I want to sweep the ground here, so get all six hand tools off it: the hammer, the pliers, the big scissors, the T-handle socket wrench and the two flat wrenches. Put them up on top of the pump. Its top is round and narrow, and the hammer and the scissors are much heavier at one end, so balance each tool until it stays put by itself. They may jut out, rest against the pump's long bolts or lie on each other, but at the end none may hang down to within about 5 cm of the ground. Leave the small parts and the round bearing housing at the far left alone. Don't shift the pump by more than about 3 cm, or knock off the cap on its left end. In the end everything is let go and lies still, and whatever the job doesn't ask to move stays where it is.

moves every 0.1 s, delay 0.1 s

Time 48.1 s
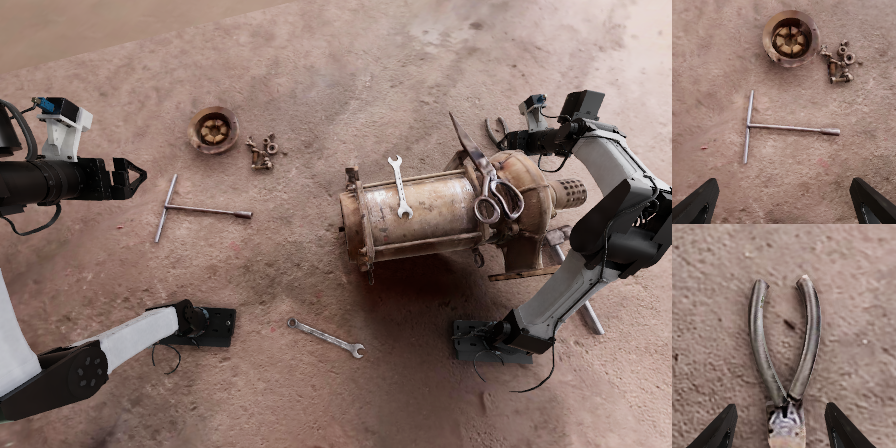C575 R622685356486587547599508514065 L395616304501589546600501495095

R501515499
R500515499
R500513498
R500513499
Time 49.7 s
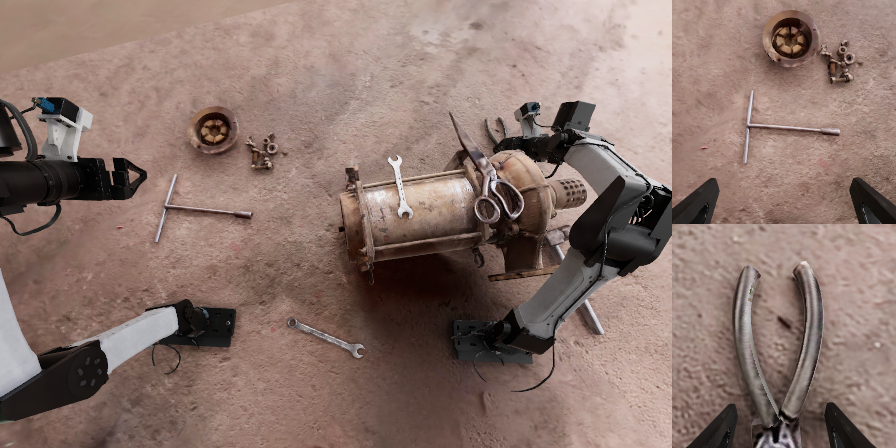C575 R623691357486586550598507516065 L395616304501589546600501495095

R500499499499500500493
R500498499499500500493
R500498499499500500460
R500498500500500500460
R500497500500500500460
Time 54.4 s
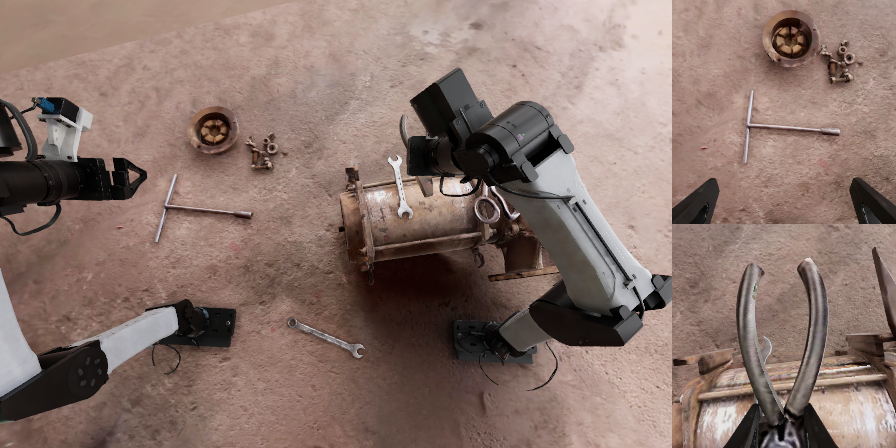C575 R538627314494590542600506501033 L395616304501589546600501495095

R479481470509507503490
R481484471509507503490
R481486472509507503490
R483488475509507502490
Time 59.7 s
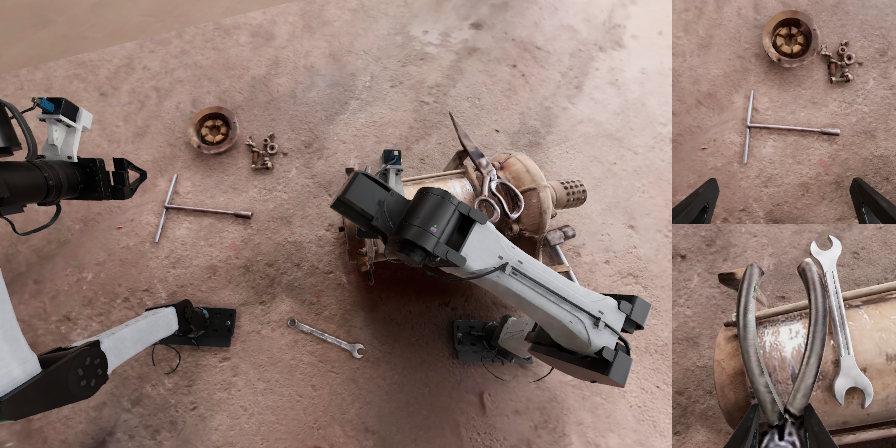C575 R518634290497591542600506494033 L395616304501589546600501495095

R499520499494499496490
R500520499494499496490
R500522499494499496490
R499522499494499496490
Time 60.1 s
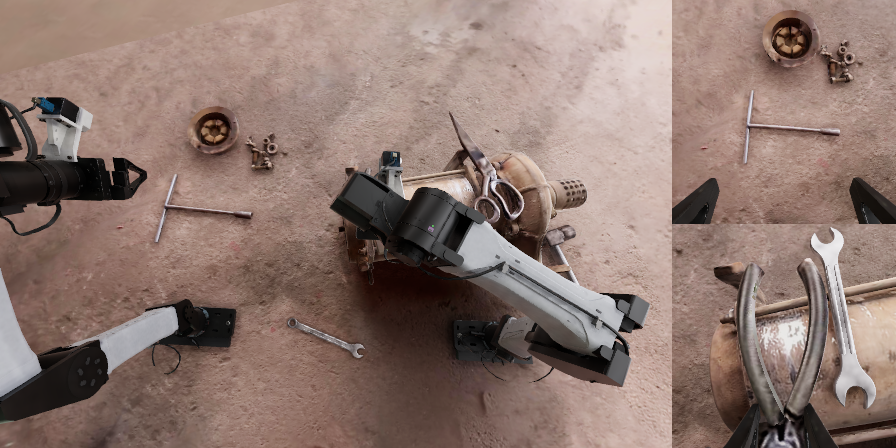C575 R519636289498591540600505495033 L395616304501589546600501495095

R499519500495499497490
R498519500495499497490
R499520500495499497490
R499518500495499497490
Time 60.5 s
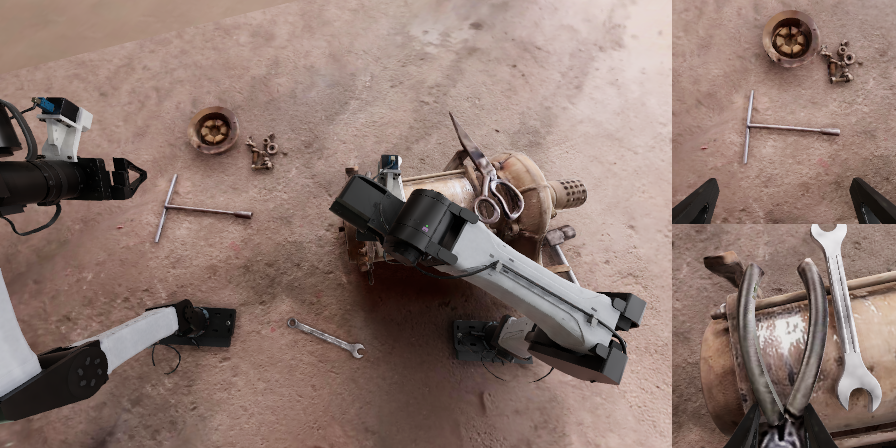C575 R519638289499592539600503495033 L395616304501589546600501495095

R499519499495499497490
R498518499496499498490
R499519499496499498490
R500500500500500500490
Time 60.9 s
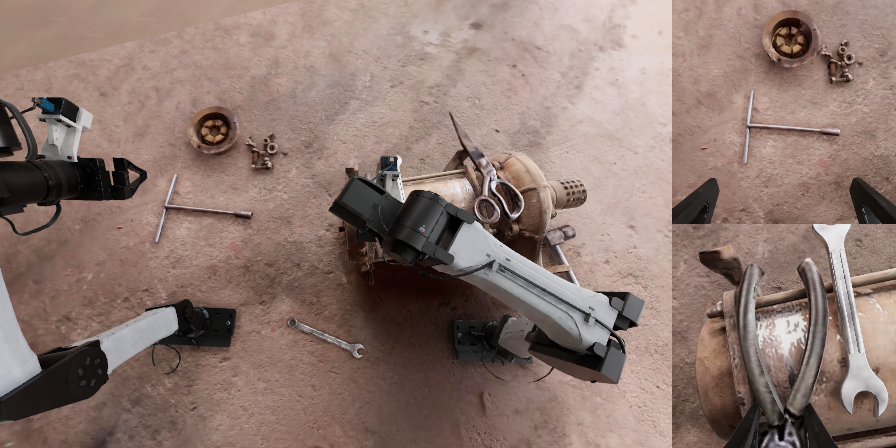C575 R519639289499592539600503495033 L395616304501589546600501495095

hold
hold
hold
R501501501500500499514
R501501501500500500513
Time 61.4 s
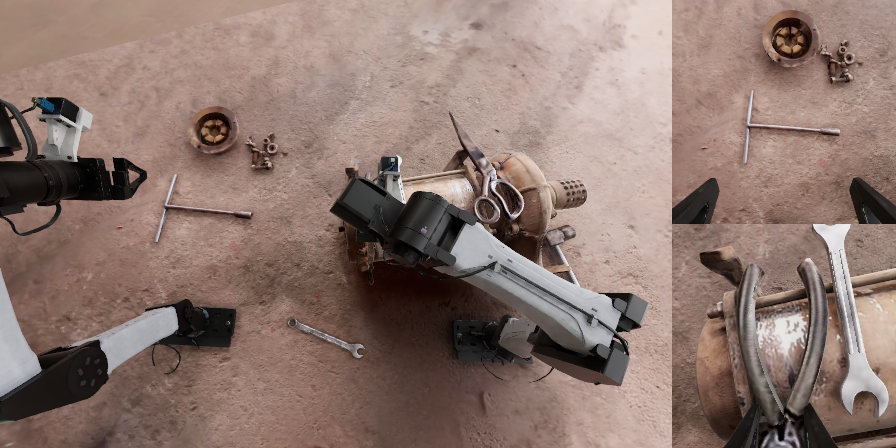C575 R519639289498592539600504495033 L395616304501589546600501495095

R500501501500500500512
R500502500
R500503498
R500504498
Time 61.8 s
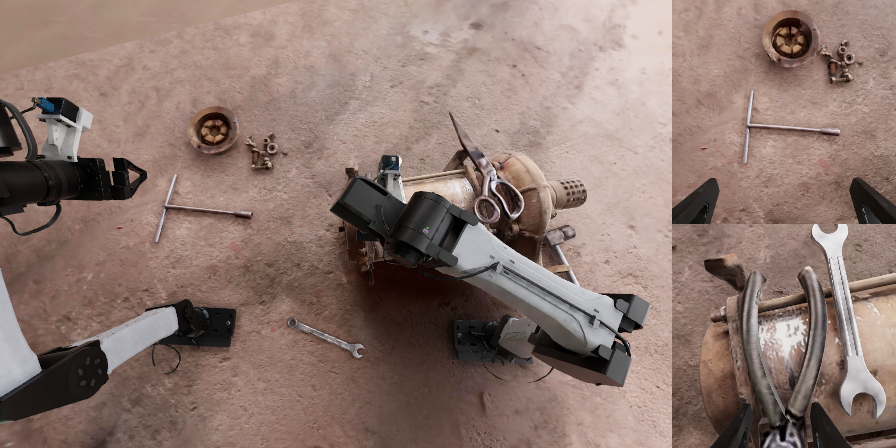C575 R519639289498591541600505495044 L395616304501589546600501495095

R501501498
R501497498
R501493498
R503492496497500498500
R512495496496497497500
R519498495494495496500
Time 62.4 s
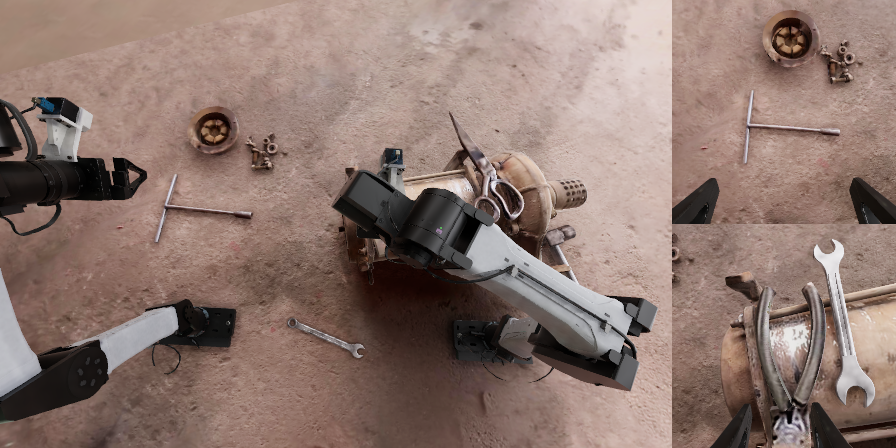C575 R518632290494590543599509495044 L395616304501589546600501495095

R532498495494493496500
R542496494493492497500
R535500491493493497500
R533503491493492497512
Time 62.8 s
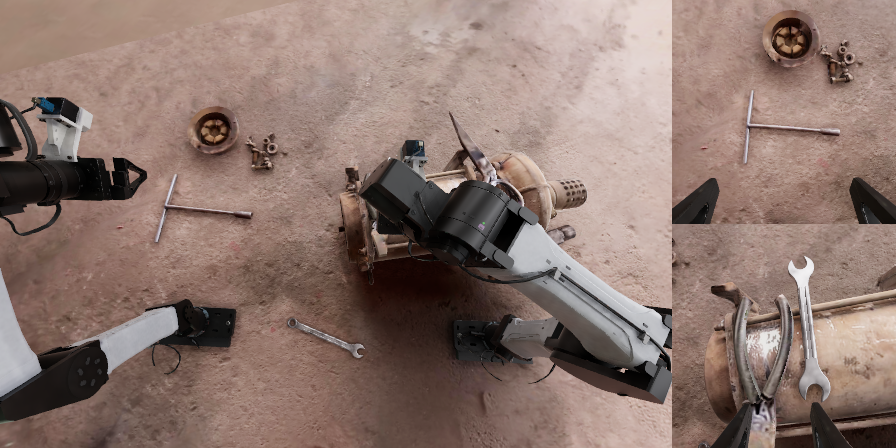C575 R528627291493590543600509497044 L395616304501589546600501495095

R533508490492491496512
R539511490491491496506
R542507492492492497500
R541506490492492498500
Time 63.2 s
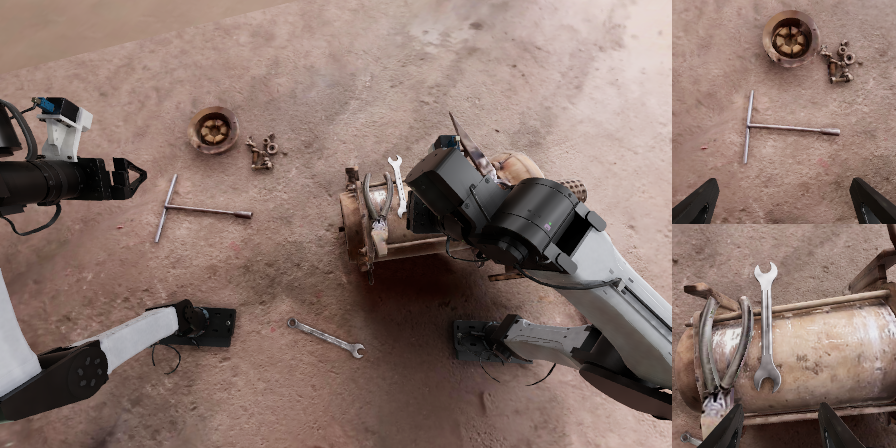C575 R540625291493590542600507501056 L395616304501589546600501495095

R540508489492491498500
R539511489491491498500
R539512489491491498500
R537511489491491498500
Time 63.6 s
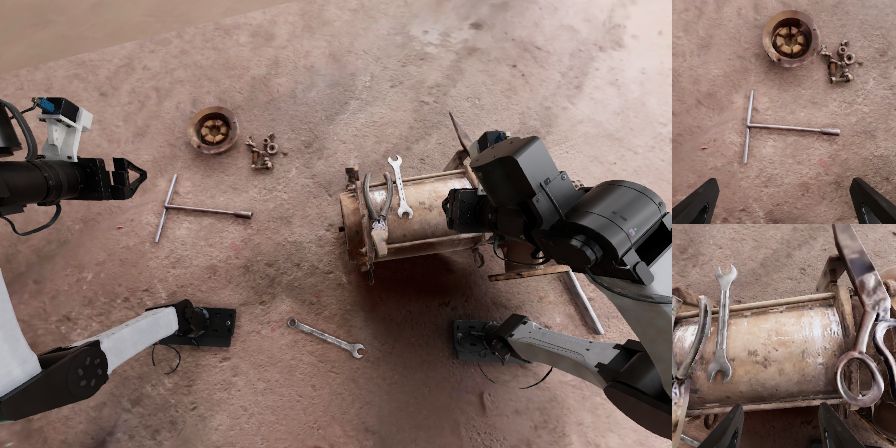C575 R556622290492590542600507503056 L395616304501589546600501495095

R537512488491490499500
R536512488492490499500
R536512487492489500500
R534512487493489500500
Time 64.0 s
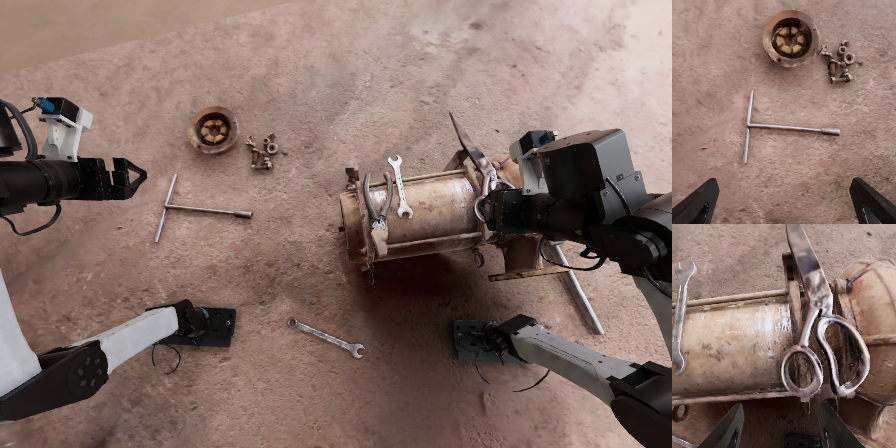C575 R572621289493591541600505504056 L395616304501589546600501495095

R534513488493489501500
R532514488493488501500
R531515488493488502500
R530516489494487502500
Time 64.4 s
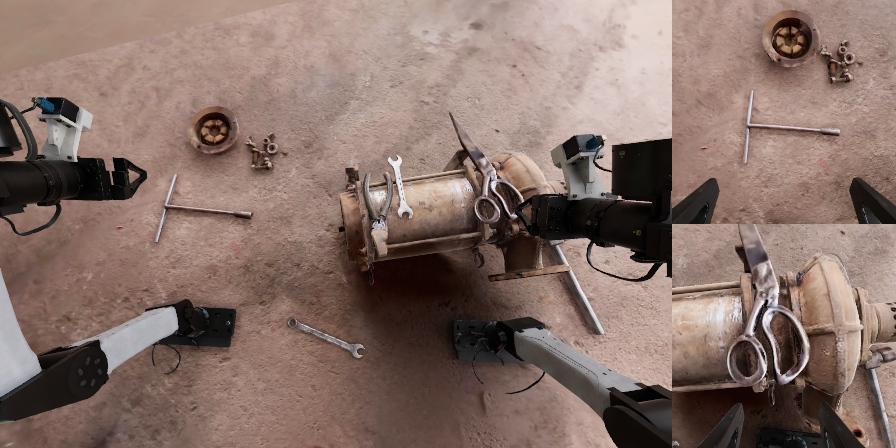C575 R589621286496591541600502506056 L395616304501589546600501495095

R528516489495487503500
R527518490495487503500
R526520491496487504500
R526522492496487504500
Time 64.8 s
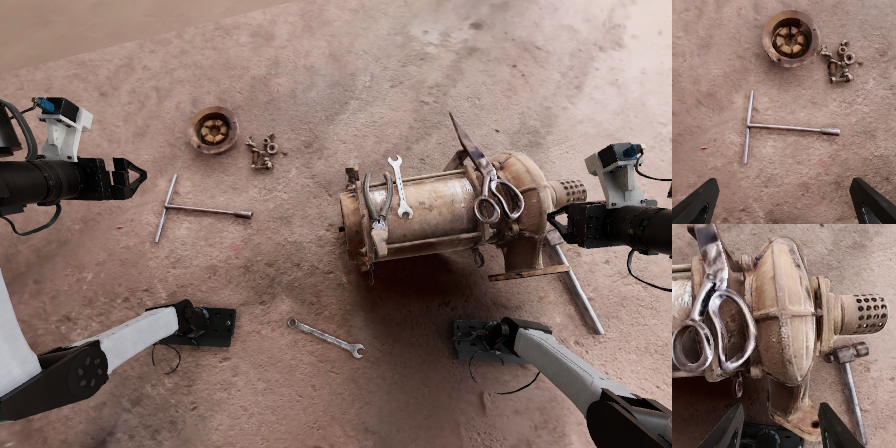C575 R602623284497592540600499508056 L395616304501589546600501495095

R525524493497487505500
R525525495499486506500
R525528498499487507500
R525531501501487507500
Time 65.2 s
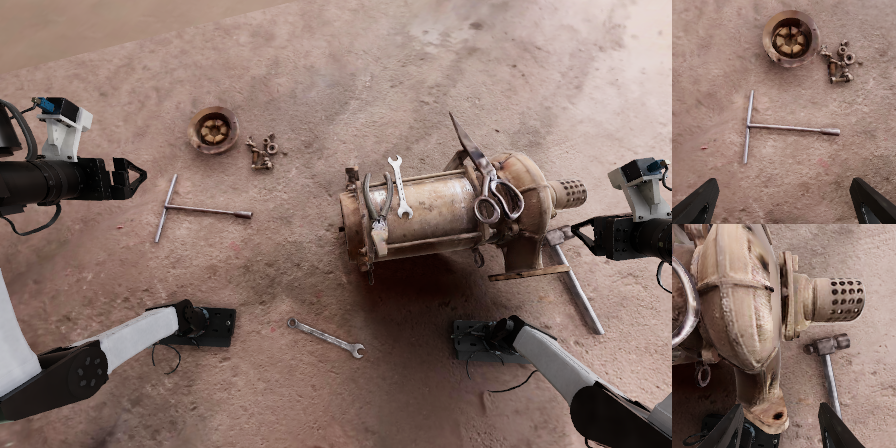C575 R616627279498593538599498511056 L395616304501589546600501495095

R524533503502487508500
R524533503503488508500
R522535505504488508500
R520538506505489507500
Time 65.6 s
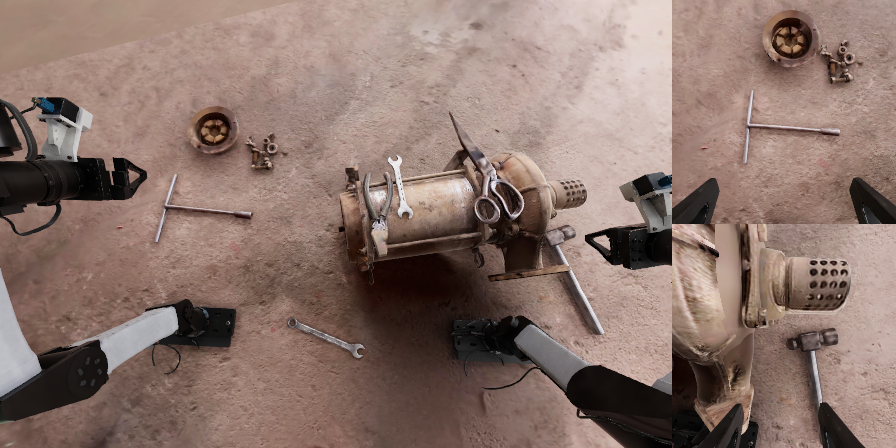C575 R629636277495593537599499516056 L395616304501589546600501495095

R519540506505489508500
R517542507506490507500
R515545508507491507500
R512546509507491507500
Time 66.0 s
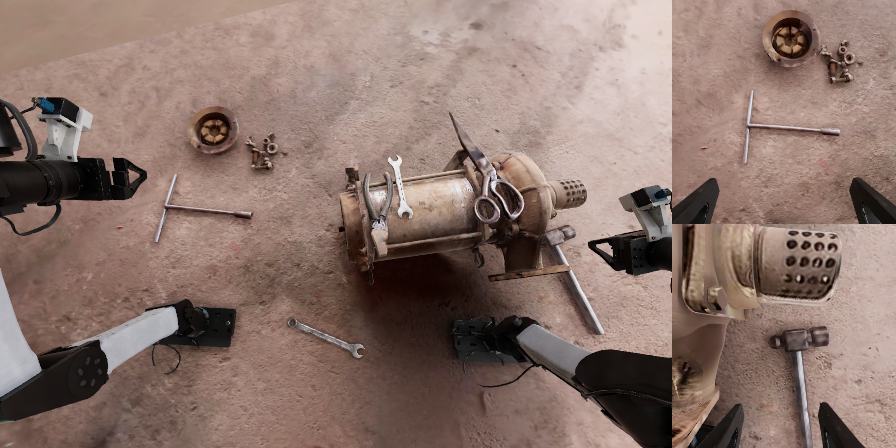C575 R637646276493593537598499521056 L395616304501589546600501495095

R510547509508491507500
R508548509508492507500
R505546508508493507500
R500535508508494506500
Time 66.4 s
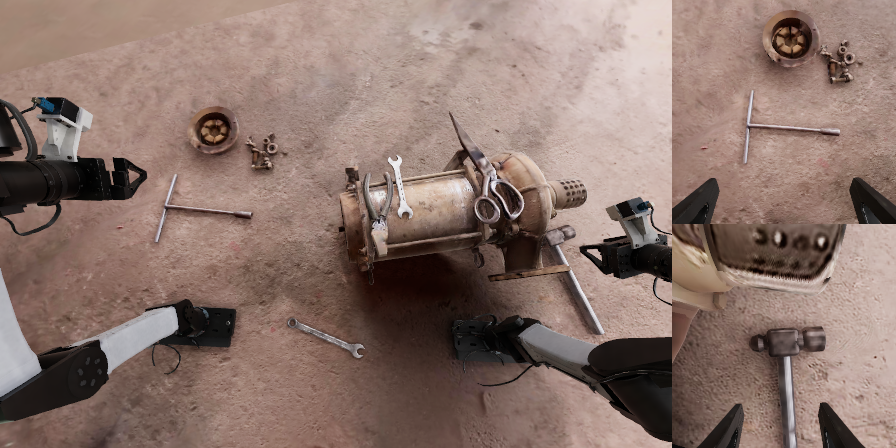C575 R643662276490592539596499527056 L395616304501589546600501495095

R497530507508495506500
R494527506508495506500
R493528504506496508500
R491527503505497508500
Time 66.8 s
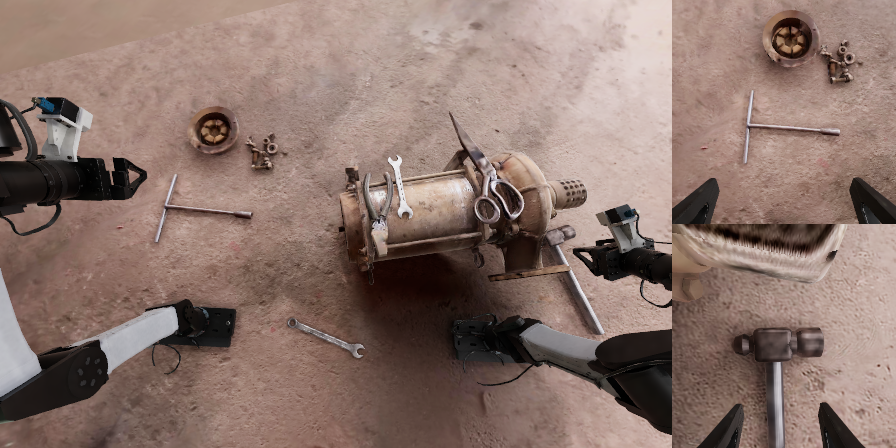C575 R645668277492590542595495529056 L395616304501589546600501495095

R490524503505497509500
R488521502505497509500
R488519502505497509500
R486519502505498509500
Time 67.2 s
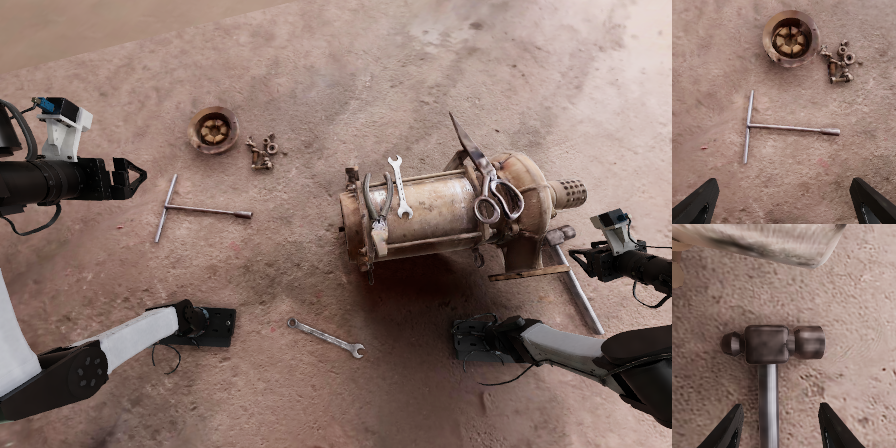C575 R647672277492590543595494531056 L395616304501589546600501495095

R486519502505498510500
R486519502504498510500
R486516502504498510500
R484513501504498510500
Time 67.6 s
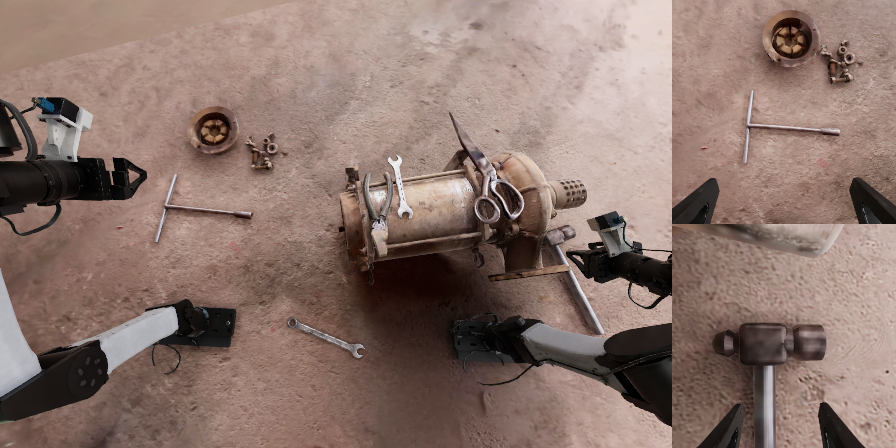C575 R648675277493589544595492531056 L395616304501589546600501495095

R483511501503499511500
R483510501503499511500
R482510501503499511500
R483510501503499511500
R483510501503499511500
R482510501503499511500
R482510501503499511500
R482510501503499511500
R482510501503499511500
R482510501503499512500
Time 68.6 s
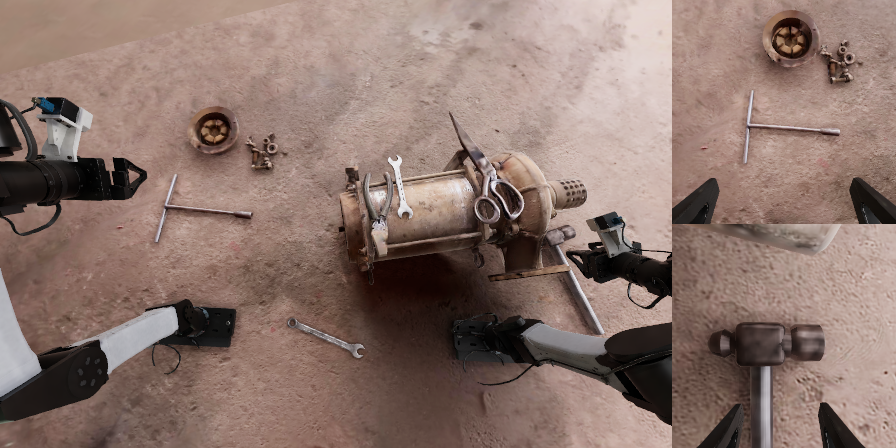C575 R648676277493589545595492532056 L395616304501589546600501495095

R485509501503499510500
R489505501502499508500
R490502501502499506500
R491501501502499505500
